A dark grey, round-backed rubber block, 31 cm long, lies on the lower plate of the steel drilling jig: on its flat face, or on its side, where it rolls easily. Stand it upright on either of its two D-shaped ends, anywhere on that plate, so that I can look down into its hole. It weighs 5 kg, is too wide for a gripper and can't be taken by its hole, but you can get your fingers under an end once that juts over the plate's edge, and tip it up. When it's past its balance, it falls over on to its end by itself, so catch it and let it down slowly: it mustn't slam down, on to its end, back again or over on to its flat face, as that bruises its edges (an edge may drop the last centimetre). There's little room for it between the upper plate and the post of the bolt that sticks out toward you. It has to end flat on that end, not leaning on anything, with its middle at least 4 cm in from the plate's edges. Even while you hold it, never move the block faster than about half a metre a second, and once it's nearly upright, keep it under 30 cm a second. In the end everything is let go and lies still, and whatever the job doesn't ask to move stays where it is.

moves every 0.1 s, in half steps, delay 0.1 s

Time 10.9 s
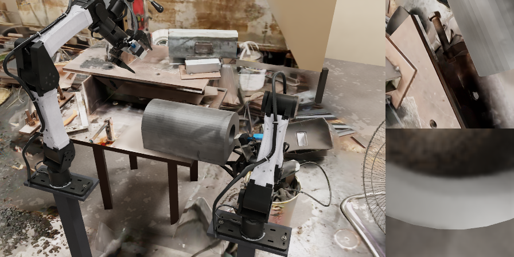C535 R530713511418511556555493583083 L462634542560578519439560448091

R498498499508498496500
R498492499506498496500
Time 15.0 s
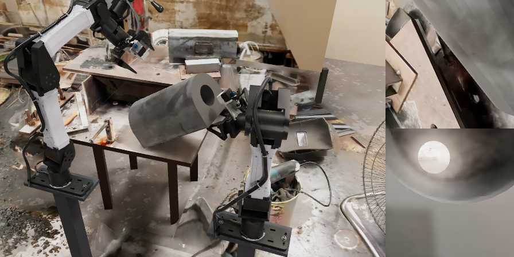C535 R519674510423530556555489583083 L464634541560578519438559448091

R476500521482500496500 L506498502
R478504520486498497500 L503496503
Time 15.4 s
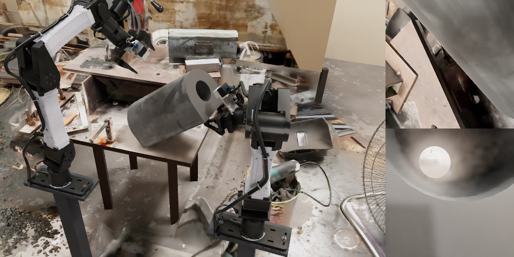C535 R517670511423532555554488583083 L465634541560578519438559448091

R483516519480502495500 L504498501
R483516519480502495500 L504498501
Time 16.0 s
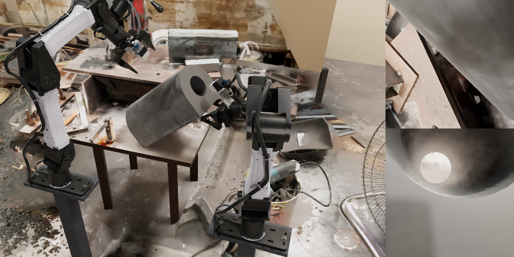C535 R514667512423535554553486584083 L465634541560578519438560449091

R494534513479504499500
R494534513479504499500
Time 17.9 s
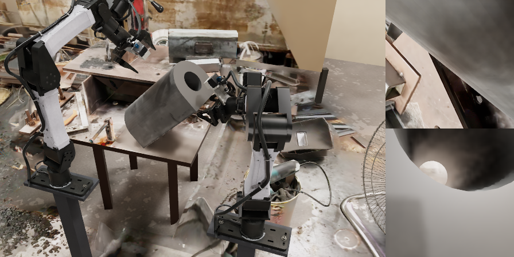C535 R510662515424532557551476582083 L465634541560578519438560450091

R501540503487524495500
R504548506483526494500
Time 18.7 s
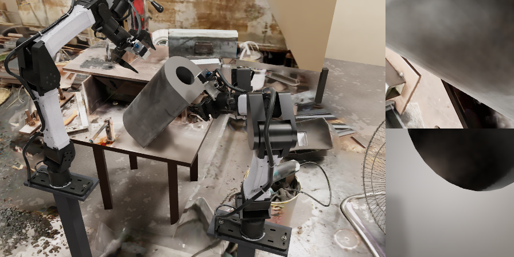C535 R507659516431533564558473577083 L465634541560578519438560450091

R513550506478514501500
R513550506478514501500
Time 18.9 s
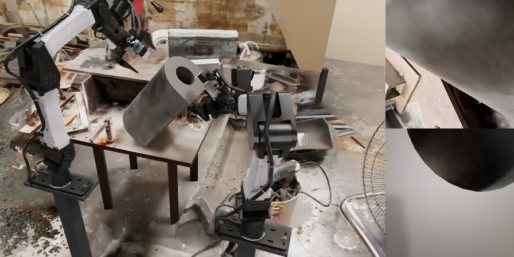C535 R506659516431533564559474577083 L465634541560578519438560450091

R513548506479514499500
R513548506482512498500
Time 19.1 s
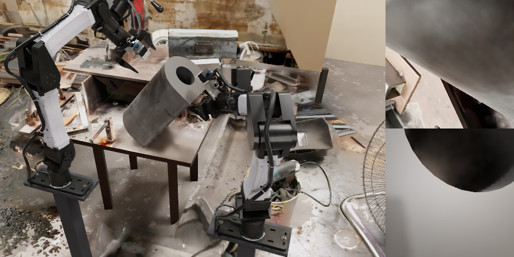C535 R506658516431533564559475576083 L465634541560578519438560450091

R513548506482512498500
R513548506482510498500
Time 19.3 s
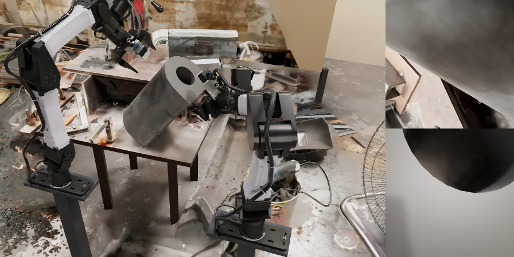C535 R506659516431533564560475576083 L465634541560578519438560450091

R513548506482510498500
R513548506484510499500
R513548506484510497500
R500500500500500500500
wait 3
R499508502497502503500
R501512504495502507500
R501514504495502507500
R499514504491504507500
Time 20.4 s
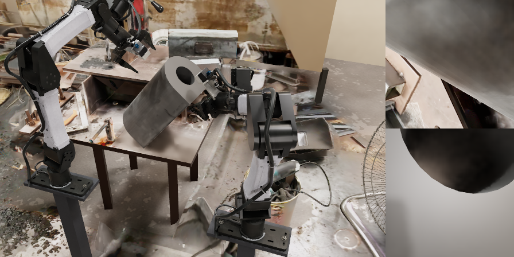C535 R506658516431532564560477576083 L465634541560578519438560450091

R499514504486506510500
R501514504487506508500
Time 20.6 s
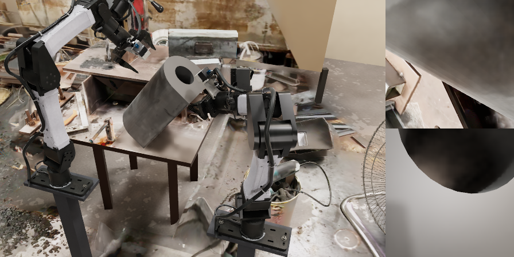C535 R506658516430532564561479576083 L465634541560578519438560450091

R502516505490506505500
R502516505490504503500
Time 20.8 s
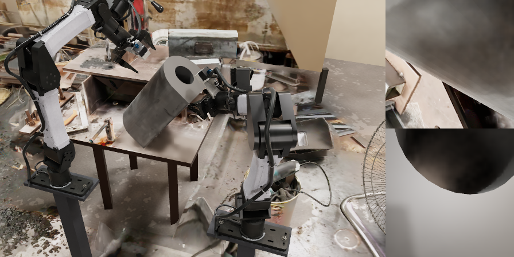C535 R506657516430532564561480576083 L465634541560578519438560450091

R502516505490504503500
R502516505492504504500
R502516505490504503500
R502516505490504503500
R502514505492504504500
R502514505492504504500
R503516503492504504500
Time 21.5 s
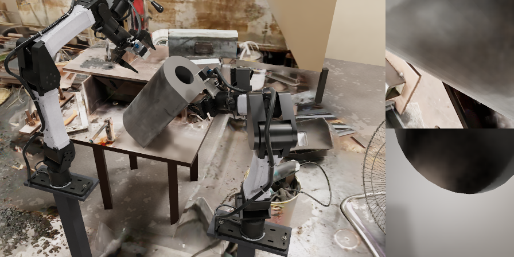C535 R505657516430531564561480576083 L465634541560578519438560450091

R503516503490504503500
R503516503493504502500
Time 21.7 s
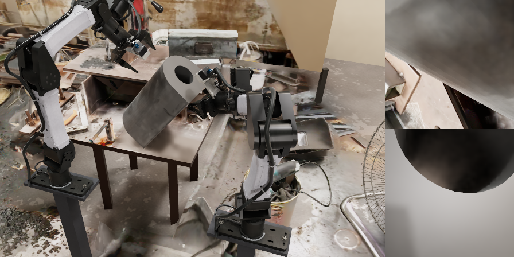C535 R505657516430531564562481576083 L465634541560578519438560450091

R503514503494504500500
R505514504494504498500
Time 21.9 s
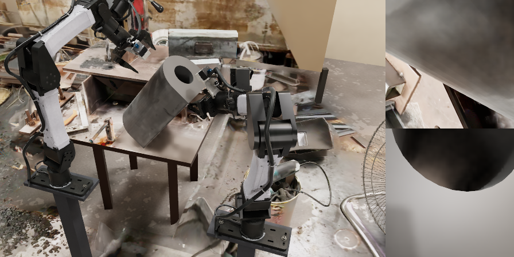C535 R505657516430531564562482576083 L465634541560578519438560450091

R505514504
R499514504491502497500
R492516506485502495500 L498500499
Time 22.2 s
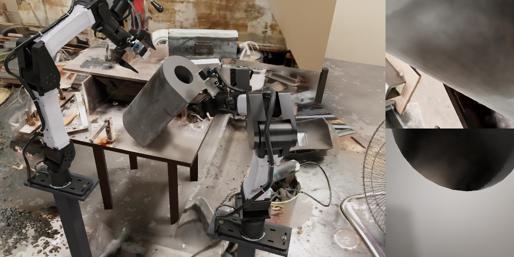C535 R505658516430532564562483577083 L465634541560578519438560450091

R486520510480502491500 L496500499
R483528511479502488500 L496498499500498500500
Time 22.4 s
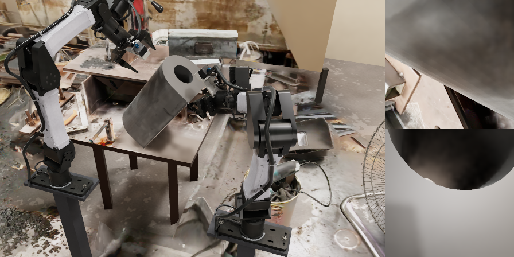C535 R504657517430535562561485578083 L465634541560578519438560450091

R483530513477502486500 L494498498
R488534517478504484500 L492498497
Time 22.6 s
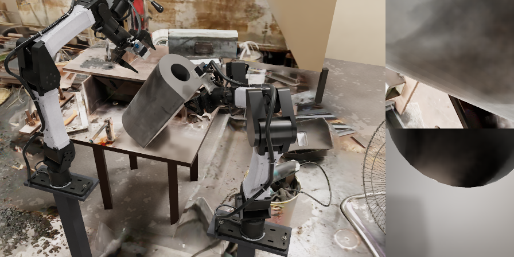C535 R501657517429539558559489580082 L465634541560578519438560450091

R494532523479506480500 L492498497
R497534527480508478500 L492498497
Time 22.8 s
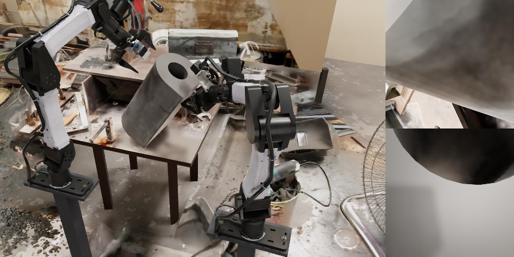C535 R498656518429544555558492581082 L465634541560578519438560450091

R501538528483508477500 L492498499498496499500
R505540529483510475500 L489498501
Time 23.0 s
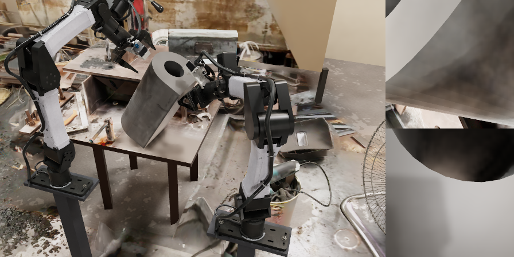C535 R495656519429547551556495583082 L465634541560578519438560450091

R507540530486512474500 L482500504496494499500
R510536531490512473500 L475500506494492498500
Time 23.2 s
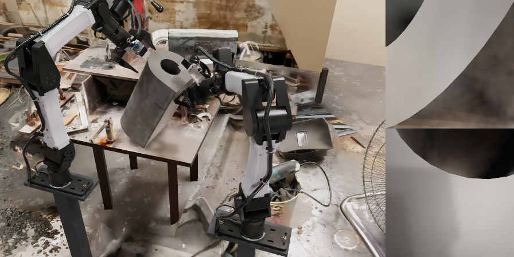C535 R493655519429551548555497584082 L465634541560578519438560449091

R512536534492514474500 L467502510492490497494
R516538533494514475500 L465504509492490497494
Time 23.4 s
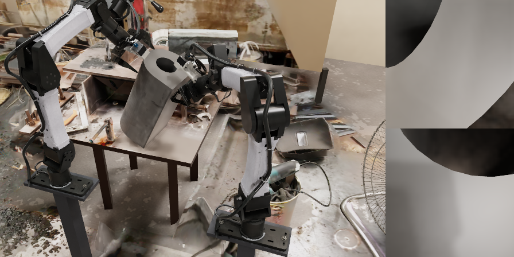C535 R490654521429553547553496584082 L463634542559578520440559447089

R522540533496514475500 L470502507493492495500
R525542532496516475500 L476502502493496495500
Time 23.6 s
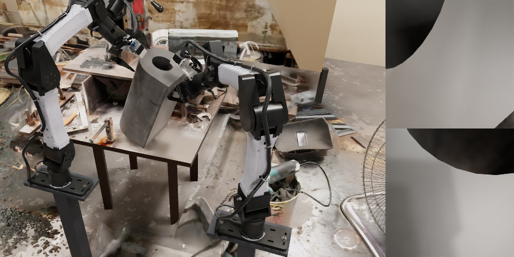C535 R487653522430554547553495585082 L460634544559578521442559444086

R543546521495516477500 L484502497493498495500
R563548513496518480500 L490502492494500494500
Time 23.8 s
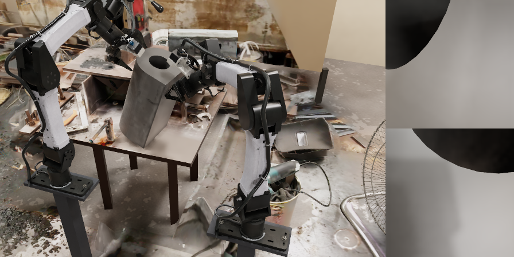C535 R486652522430554546552495585082 L458635546558578522443558442086

R576550507496518480500 L497500490496502494500
R578550501496516480500 L500500487496504494500
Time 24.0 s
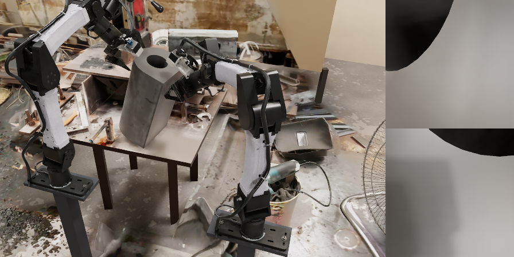C535 R486653522430554546552495585082 L457635546558579523444558441086

R577550497494516481500 L505498485496506494500
R574548494494514481500 L505498485496504494500
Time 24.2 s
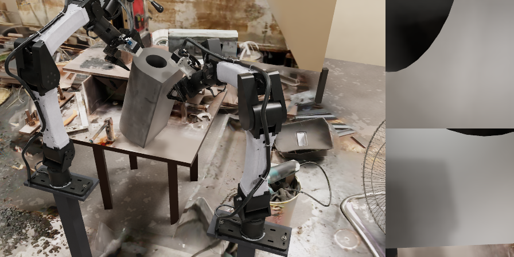C535 R489653522431555547553494585082 L457635546558579523444558441086

R570548493496514482500 L505498485496504494500
R570550493496514482500 L505498485496504494500
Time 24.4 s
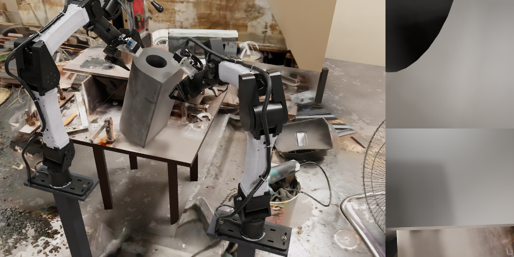C535 R490652522431555547553494585082 L457635546558579523444558441086

R568550492493514483500 L505498485496504494500
R567550496493514483500 L505498487496504494500
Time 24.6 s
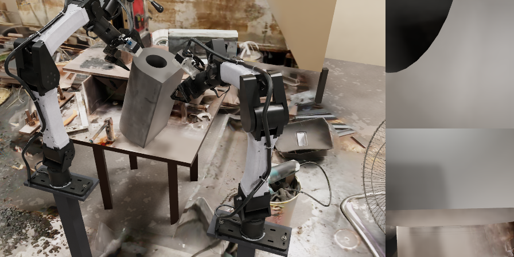C535 R492652521431555548553493585082 L457635546558578522444559442086

R560550498493514483500 L506500489495504496500
R556552498493514483500 L505500493
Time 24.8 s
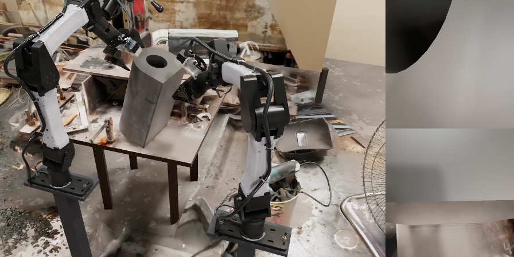C535 R492652521431554548553493585082 L457634545560577521444559442086

R553552499493514483500 L502502494
R553552499493514483500
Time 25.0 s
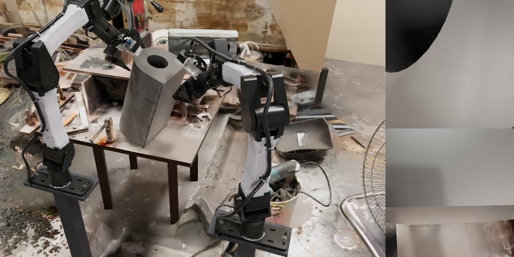C535 R492652520431554547553493585082 L458634545561577520444559442086

R554552502493514483500
R545542505495514484500 L498504499
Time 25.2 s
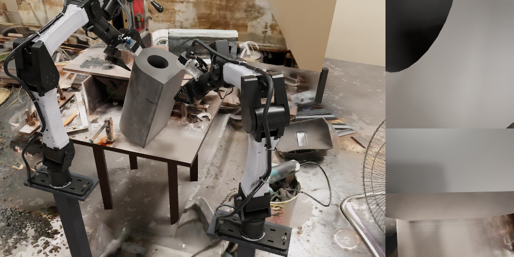C535 R495655520433557547554494584082 L458634545561577520444559442086

R530526506498510487500
R518514504499508491500
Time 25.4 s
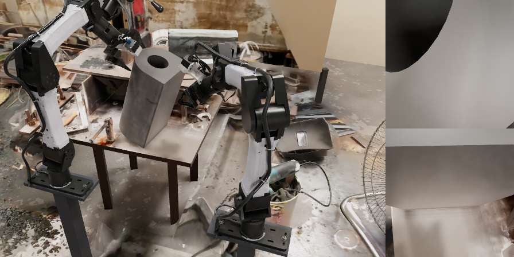C535 R498658520436560548556493583082 L458634545561577520444559442086

R511506504499504496500
R506504500
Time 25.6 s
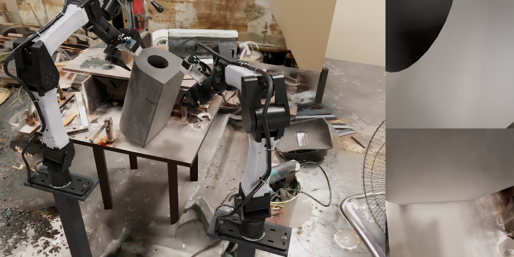C535 R499658520438561549557492582082 L458634545561577520444559442086

hold
hold
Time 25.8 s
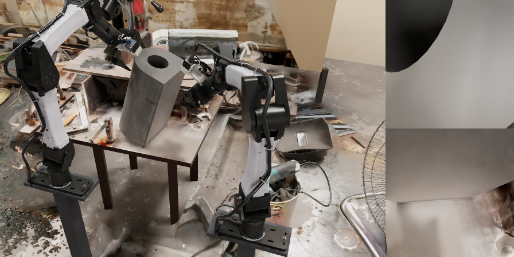C535 R499659520438561550557491582082 L458634545561577520444559442086

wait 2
L492502504500498500500
L487504508
L480506510498494499500
L474506514496492499500
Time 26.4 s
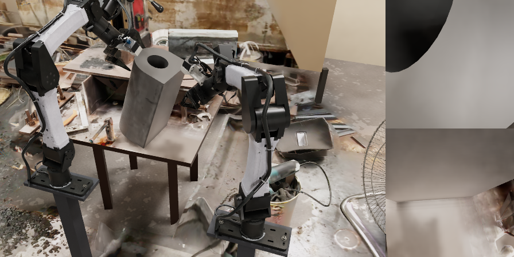C535 R499659520438561550557492582082 L457634545561577520445559441086

L472508514494492498500
L471510515495494496500
